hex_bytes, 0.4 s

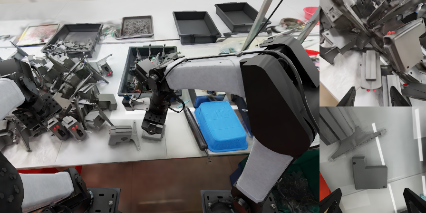R -27 493 330, -19 98 9, 22 -4 97, 95. L -393 455 320, -34 89 31, 63 -3 78, 53. Camera 569, -1 78 63, 100 1 0

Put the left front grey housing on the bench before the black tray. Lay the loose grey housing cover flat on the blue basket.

7FC8048038008008000008108057FA7FC80B7FF72C
